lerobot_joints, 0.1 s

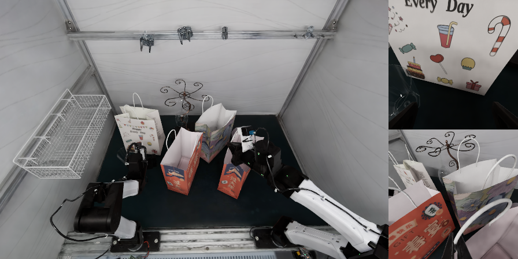R joints 39 58 53 -15 7 14, 289 -95 310, 80 50 -33, 46 -87 -20, 5. L joints -2 86 23 37 -7 -3, 383 318 92, 89 10 -44, 11 -99 1, 94. Camera -124 65 890, 65 -2 -76, -2 -100 1
{"right_j1.pos": 38.9, "right_j2.pos": 58.2, "right_j3.pos": 53.1, "right_j4.pos": -14.9, "right_j5.pos": 6.6, "right_j6.pos": 14.5, "right_grip.pos": 5, "left_j1.pos": -1.6, "left_j2.pos": 85.8, "left_j3.pos": 22.8, "left_j4.pos": 37.0, "left_j5.pos": -6.7, "left_j6.pos": -3.2, "left_grip.pos": 100}

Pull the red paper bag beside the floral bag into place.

{"right_j1.pos": 38.9, "right_j2.pos": 58.2, "right_j3.pos": 52.9, "right_j4.pos": -14.6, "right_j5.pos": 6.6, "right_j6.pos": 14.5, "right_grip.pos": 0, "left_j1.pos": -1.6, "left_j2.pos": 85.8, "left_j3.pos": 22.8, "left_j4.pos": 37.0, "left_j5.pos": -6.7, "left_j6.pos": -3.2, "left_grip.pos": 100}
